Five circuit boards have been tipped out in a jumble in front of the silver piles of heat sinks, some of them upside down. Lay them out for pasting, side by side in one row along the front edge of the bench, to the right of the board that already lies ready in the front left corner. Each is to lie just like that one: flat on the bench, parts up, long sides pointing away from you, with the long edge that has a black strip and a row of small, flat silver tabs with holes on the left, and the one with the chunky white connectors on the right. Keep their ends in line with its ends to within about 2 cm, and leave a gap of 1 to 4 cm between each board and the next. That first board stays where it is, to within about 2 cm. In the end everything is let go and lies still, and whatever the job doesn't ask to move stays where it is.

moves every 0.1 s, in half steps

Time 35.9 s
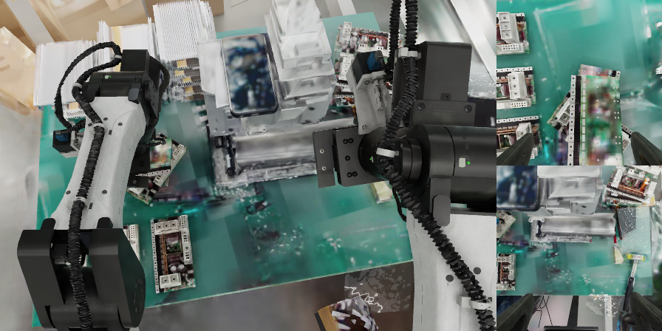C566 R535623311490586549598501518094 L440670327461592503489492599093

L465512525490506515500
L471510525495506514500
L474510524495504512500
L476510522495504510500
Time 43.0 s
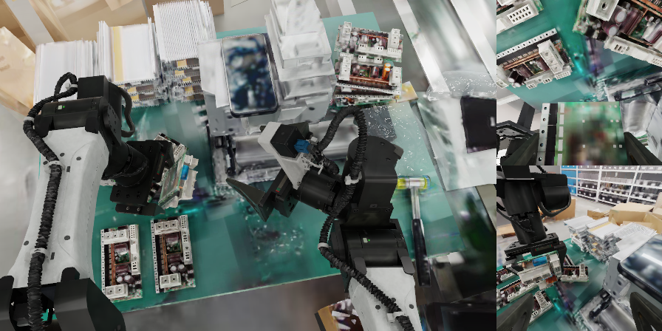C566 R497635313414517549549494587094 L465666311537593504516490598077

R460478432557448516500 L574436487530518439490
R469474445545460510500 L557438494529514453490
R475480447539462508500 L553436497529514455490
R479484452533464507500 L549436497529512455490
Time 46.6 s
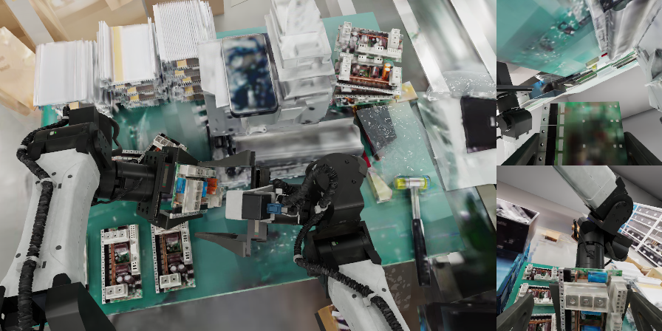C566 R481632295400502505504462592094 L481655308583555511514461591077

R479504526500510500500
R485500527502510500500
R486498525504510500500
R486496525504508500500
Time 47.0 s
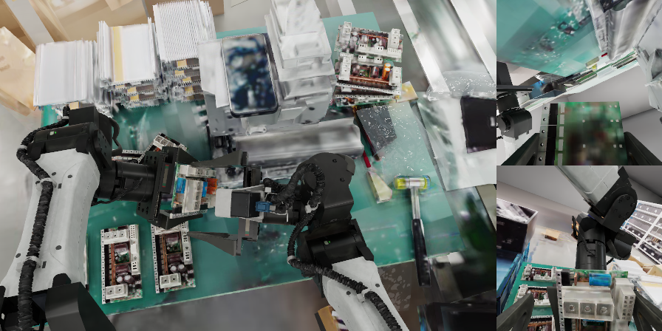C566 R478634296400503506505464593094 L481655308583555511514461591077

R484496525504508500500
R488492525506508503500
R492490523508508503500
R496488522508506503500
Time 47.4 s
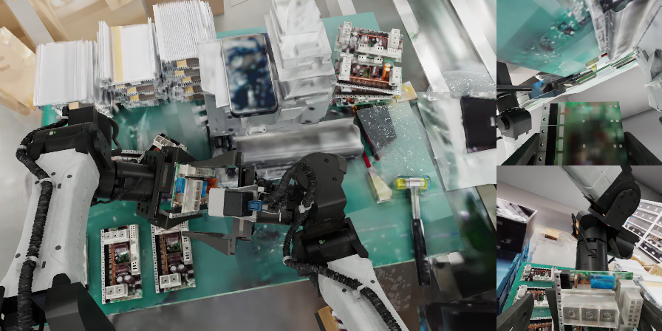C566 R476635297400503506505464593094 L481655308582556511514461591077

R496488522506506503500
R496488520506506503500
R498488520506506503500
R498488518504506502460
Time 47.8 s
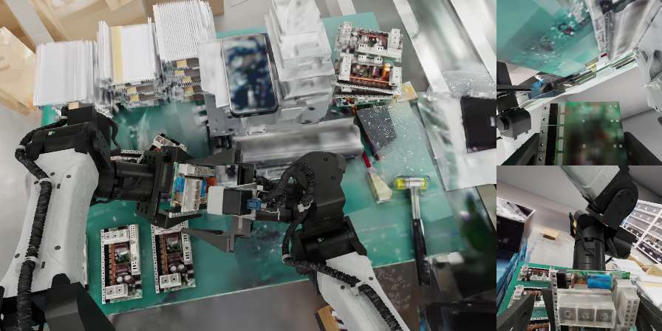C566 R476634298400503508506463592085 L481655308582556511514462591077

R499488512504504502460
R500494504500502500472
R501498494500496500485
R501498494500496500486
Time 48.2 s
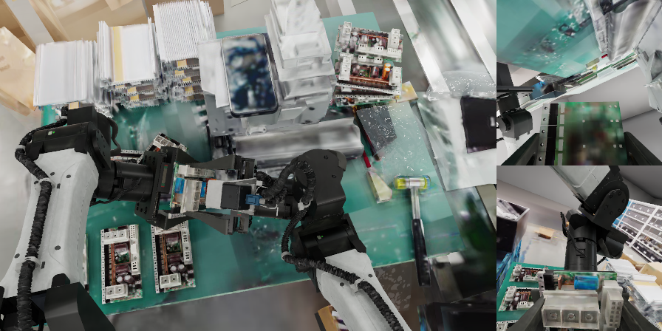C566 R476634300401502511509462592062 L481655308582556511515461591077

R501498494500496500485
R500498496
R500498496
R500498496
R500498496
R500498496
R500498496
R500498496
R500498496
R500498496
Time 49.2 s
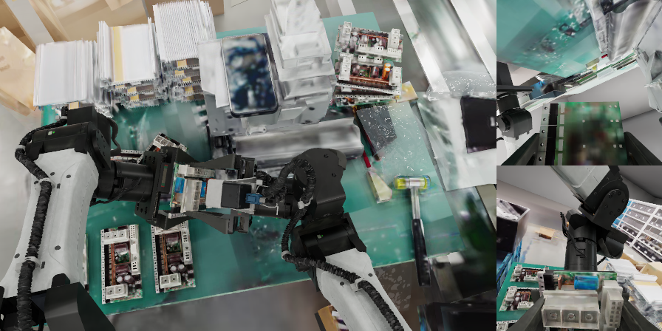C566 R476633300401502510509462592062 L481655307582556511514462591077

R498498496
R498500496
R500500496
R500500496
R500500496
R498500496
R500500496
R500500496 L500500502500500500517
R500500496 L500500502500500500517
L500500502500500500514
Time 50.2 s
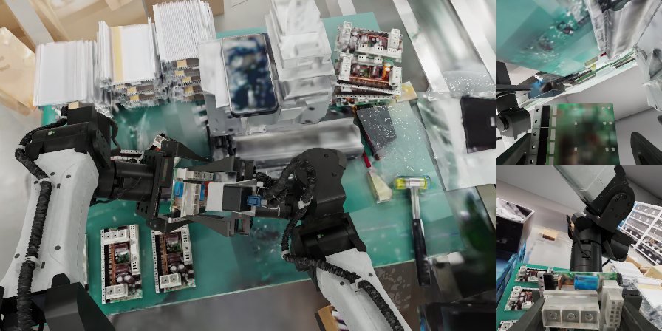C566 R476633298400502507505462592062 L481655308583555511514461591092

R499500508500506500490 L498504500
R501500508500508500490 L498504500
R501500508500508500490 L498504500
R507498507500506500490 L484506502
R516498506500506500490 L470508503
R524496504500506500490 L447514507
R528496501 L425520509
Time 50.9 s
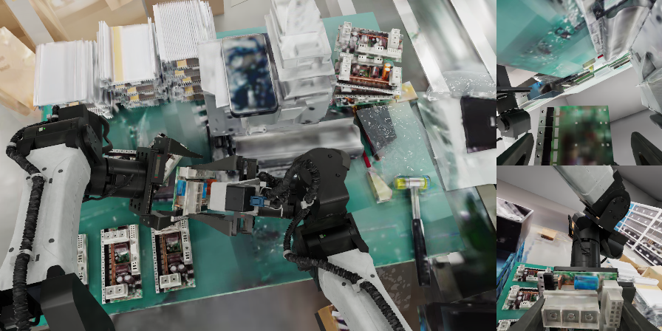C566 R477632299400501508507460592062 L476655310583555514512459591093

R522512506486508497490 L434520500505510509500
R513528515474512495490 L456520482511520515500
R503548528461520490490 L475512471518528524500
R500562542453526485490 L481510472521534528500
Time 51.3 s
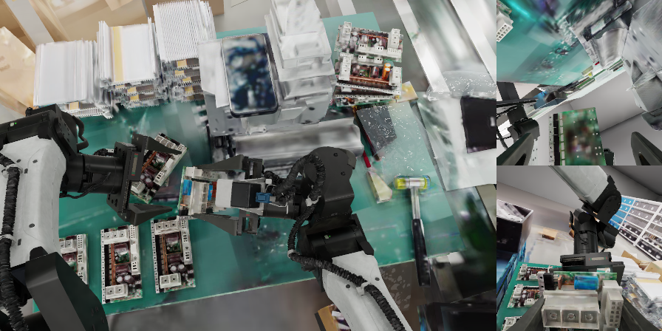C566 R479634300401504510508467594062 L468656312580558516519451585093

R497576554446532481490 L480506474525536531500
R492582562444536476490 L478504476529538533500
R490584559446536473490 L476502476529538533500
R491584555449536471490 L474498475529538535500
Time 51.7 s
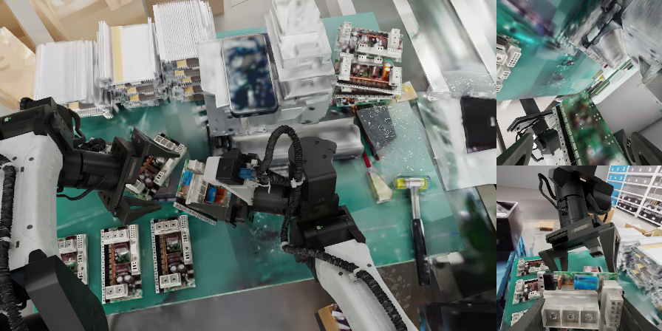C566 R477644306404517520518488598062 L465657312574565514537442572093

R495586552451536467490 L472492477531540535500
R497586546451536465490 L472490477531540537500
R500584540453536463490 L470486475531542537500
R503582534453536463490 L471484473531542537500
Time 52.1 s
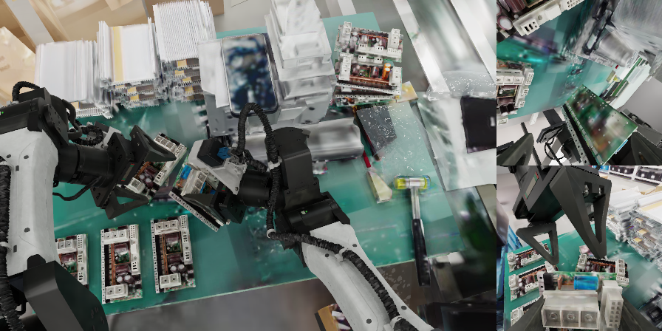C566 R475654312411536527531505595062 L462656313567573514557438554093

R505578527456536461490 L468482475530542539500
R508574519456536461490 L468482475528542539500
R513568511458538460490 L466482475526542539500
R516566506458540460490 L464482474524540539500
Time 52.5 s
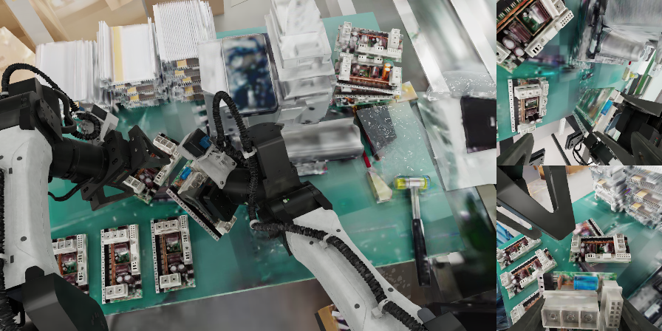C566 R474662314422555530545515588062 L458654313558580516573440533093

R520564498460540460490 L465482472524542539500
R525562494460542460490 L463480472524542539500
R531558491460544458490 L460478474522542538500
R533554489462546458490 L458476474522542540500
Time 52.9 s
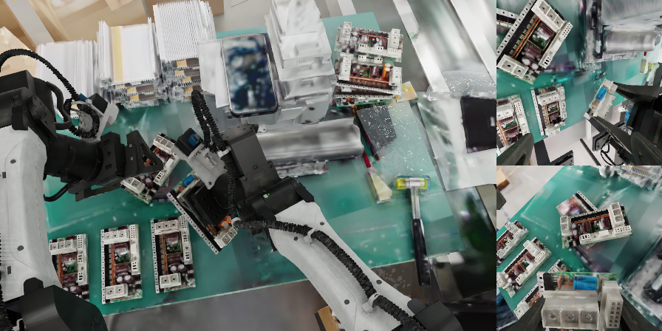C566 R474668313437571530561521577062 L454652313549585517585449511093

R538550486464546458490 L456476474520540540500
R544552484464546458490 L459474472518540542500
R548550483466548456490 L456472474518542542500
R550550483466550456490 L456472474518542542500
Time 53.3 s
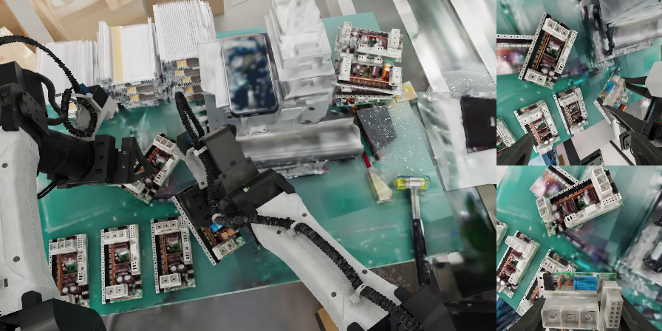C566 R476672311454584528576521561062 L449650313539590520592463489093

R552548483468550457490 L456472474516544544500
R554548483470550455490 L455470471514542544500
R555550489472552455490 L452468473514544546500
R553552489472552455490 L453466471512544545500
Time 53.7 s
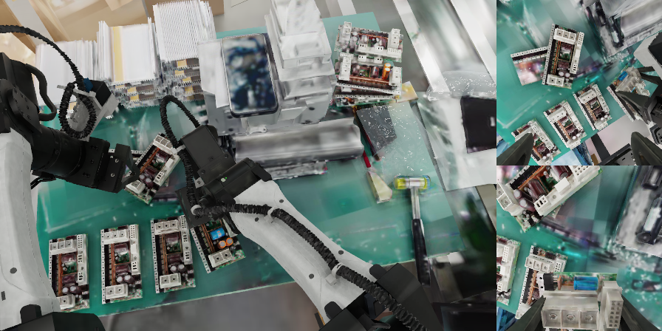C566 R479677310473593524590515542062 L444646313528594522593480468093

R549552495476548457490 L455470469508538543500
R547548497480542462490 L459474470504532537500
R543542494483534466490 L465478468503526530500
R541530492487524471490 L471482471500518524500
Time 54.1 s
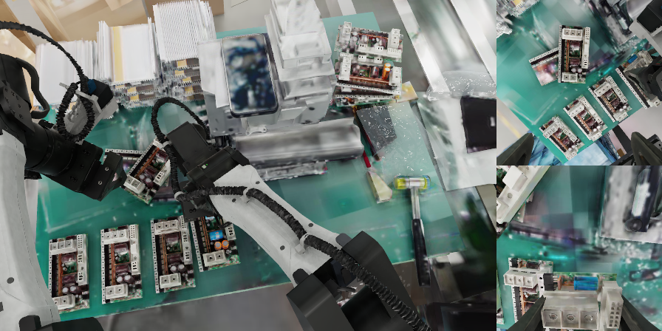C566 R480683312486597520597509524062 L440644312519595523589493455093

R537528490490516475490 L478486474498512520500
R533528487492510477490 L482486474498508516500
R534532485494508479490 L486488477499504514500
R532536485494506479490 L486488477499502512500
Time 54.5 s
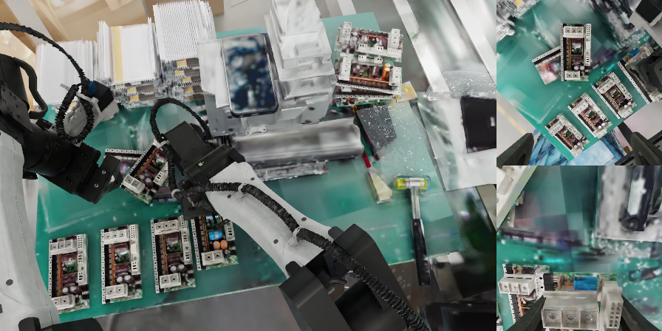C566 R481684312489597519598507521062 L439643312517596523587496452093

R534536483494504481490 L486488477497502512500
R534536483494504481490 L490490479497502510500
R534534483494504481490 L493496485497500506500
R532532483494504481490 L497500494
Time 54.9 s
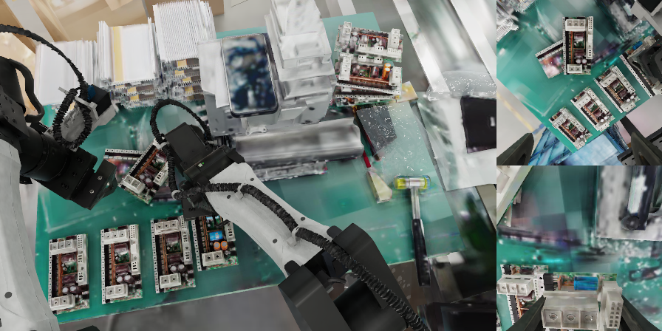C566 R481685312489598519598507520062 L438642309513597522587500451093

R532532485494504481490
R532532485494504481490
R530528485494502483490
R521516488495502487490
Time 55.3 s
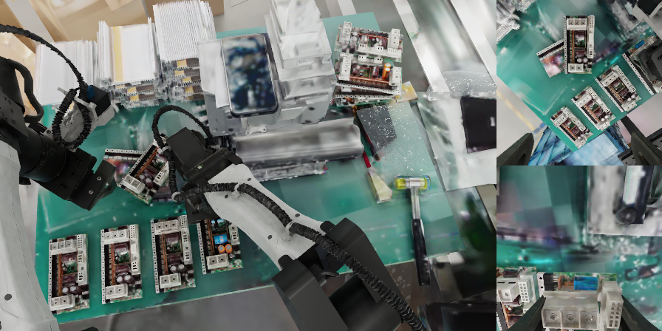C566 R484688311494598518598502519062 L437641309512597522587500451093

R513504491497502492490
R507500495
R507500493
R505500494
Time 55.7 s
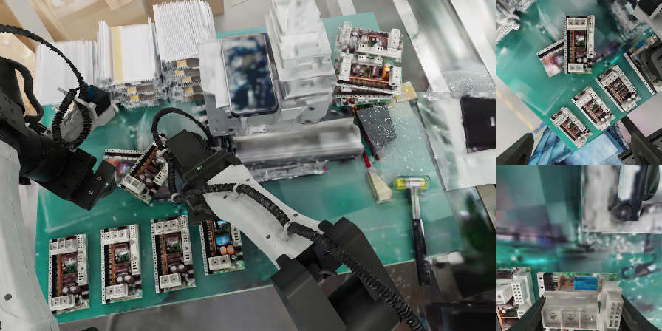C566 R485689310497598518598500518062 L437641309512597522587500451093

R502498496
hold
hold
hold
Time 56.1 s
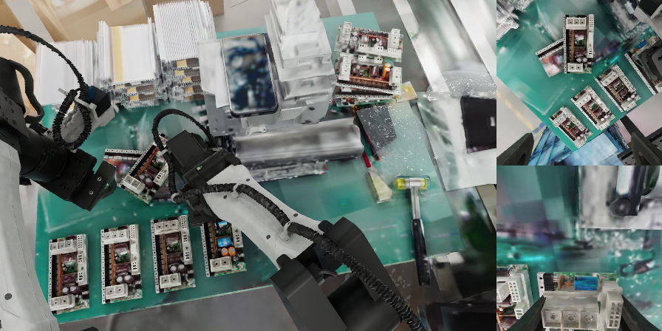C566 R485689310498599516598499518062 L437642309512597522587500451093

R498498504
R496498504
R496498504
R496498504
R496496504
R496496504
R498496504
R498496504
R498498502
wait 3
R501510494
R503518486
R504524482
R506530480
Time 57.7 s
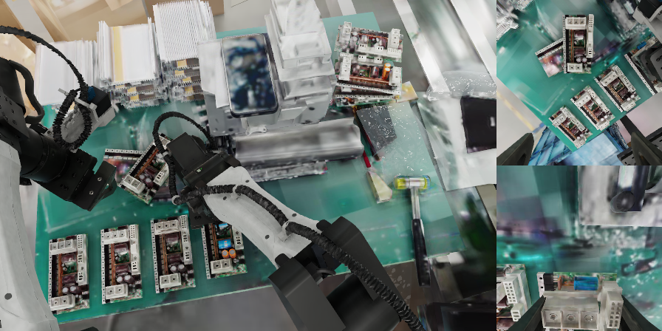C566 R486690309499599515598499518062 L438642309513597522587500451093

R503526488
R500524496
R498526498
R501530494
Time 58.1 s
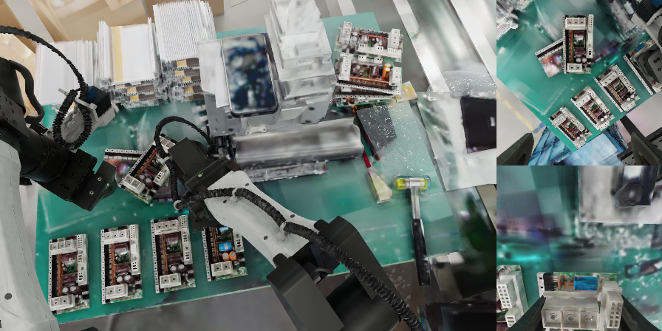C566 R485692308498599516598499518062 L438642309513597522587500451093

R503528494
R503528492
R503522492
R503520492
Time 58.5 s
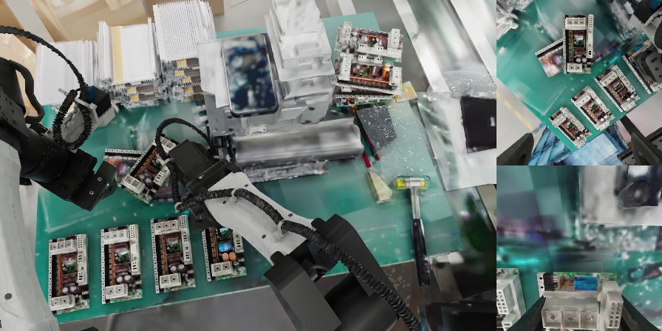C566 R485694309498599517598499518062 L438642309513597522587500451093

R503518492
R505518490
R505518490
R505516492
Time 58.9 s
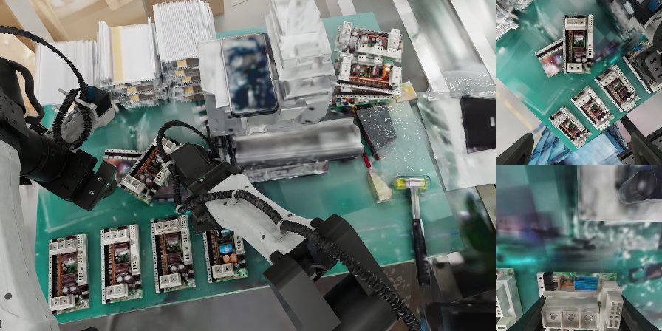C566 R486695308498599516598499518062 L438642309513597522587500451093

R500508496
hold
hold
hold
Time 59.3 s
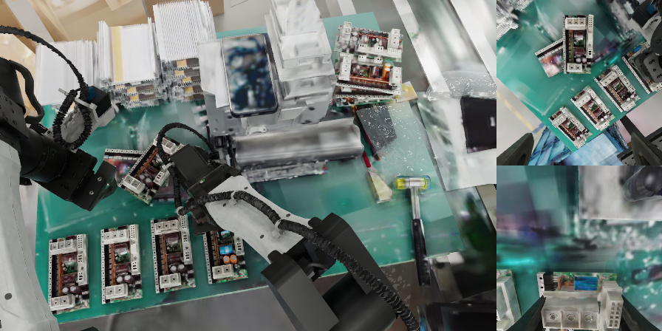C566 R486696308498599517598499518062 L438642309513597522587500451093

hold
hold
R500500500500498498520 L504514519504500498500
R500500500500498498520 L508530537509500495500
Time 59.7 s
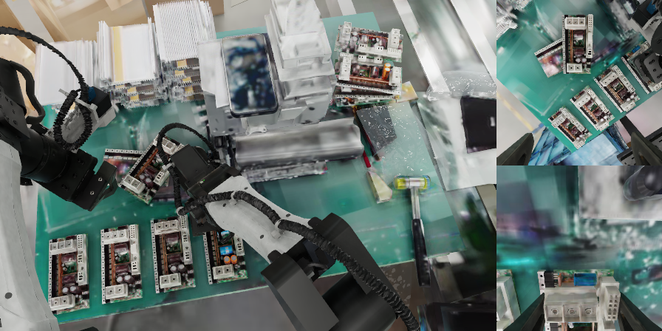C566 R486696308498599516598499518073 L438643309513597522587499451093

R503488494500498498516 L512544559515502491500
R503478490 L515550576521502492500
R505472490 L516546578523502492500
R505456486 L522550585523502492500
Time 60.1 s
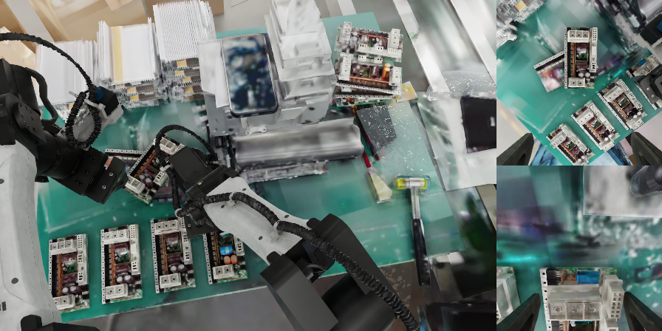C566 R485696307498599516598499519081 L439651316517594528587499452093

R508440483 L525552589525502492500
R506426482 L527558595525504490500
R505438488 L519546576519502492500
R505438490 L523548577519502492500
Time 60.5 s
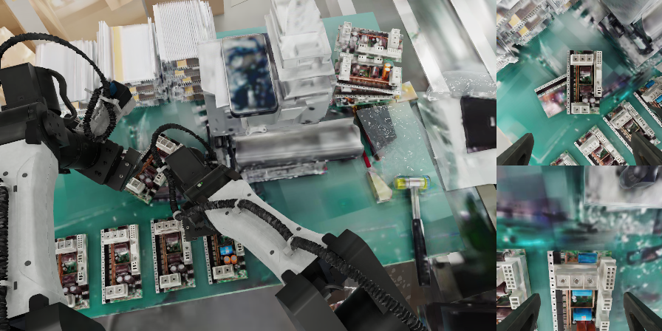C566 R485690304498599516598499520081 L442657325521590537587500451093

R510438485 L528554579519502492500
R508430483 L538564584521502492500
R505436488 L531552571515502493500
R527442493502504502512 L533550570517502494500
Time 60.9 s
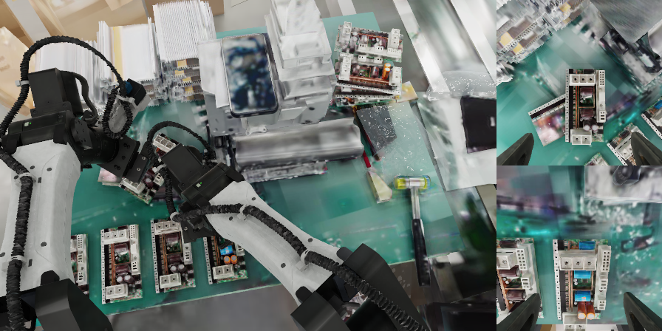C566 R486684302497599516598499520084 L447665333524587544587501450093

R551446495500506500512 L541548572521500494500
R561448496498508500507 L547556571521500494500
R578452500496508502500 L550554565519500494500
R589460497494506501500 L544544563519500496500
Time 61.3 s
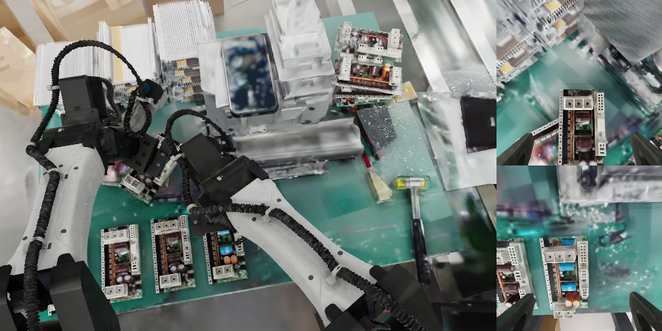C566 R494678304497598517599500513093 L454671340526583550587502450093

R593464495494504501500 L540534558519500496500
R593468491494502501500 L528526547514500497500
R592472489494500501500 L517520534508500497500
R591474491494500503500 L508516525
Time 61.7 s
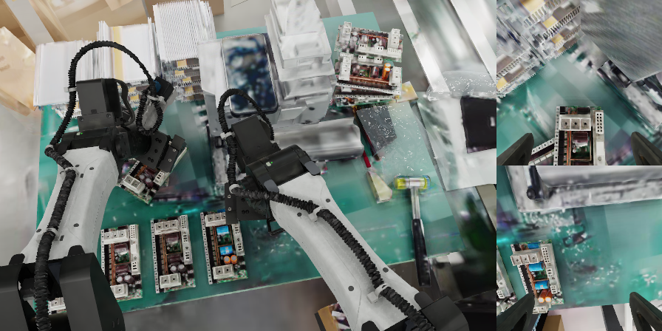C566 R509673306498598518600501505093 L457673344527579555587504451093

R567480489494498503500 L506516521
R563478488498498504500 L506518517
R567474491498498504500 L506520517
R579468494502500504500 L507516513
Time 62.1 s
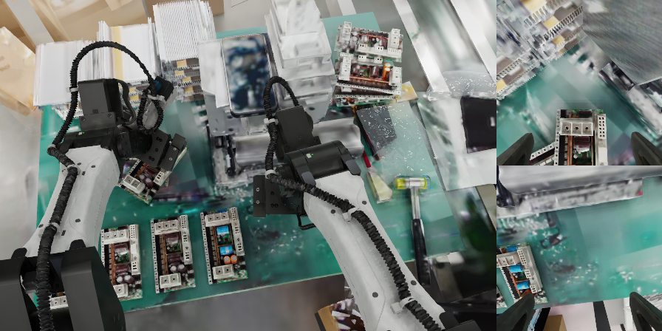C566 R520671308499598518600501500093 L457675345527579555587504451093

R563472494 L505508509
R557466494504498502500 L505498507
R561460496506498503500 L502496504
R574450501510502503500 L500496502
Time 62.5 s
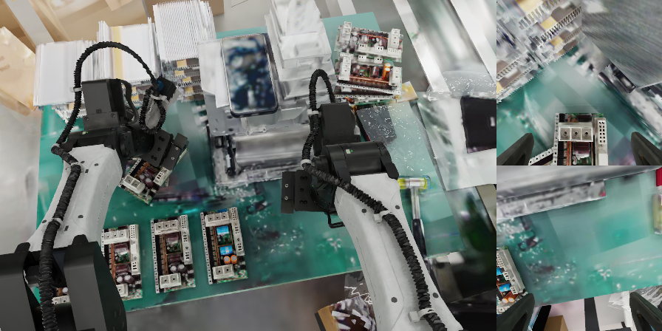C566 R532669308500598518600501495093 L458676346528579555587504451093

R558452502510502503500
R554448501514498503500
R559446498514498501500
R573440497516502502500
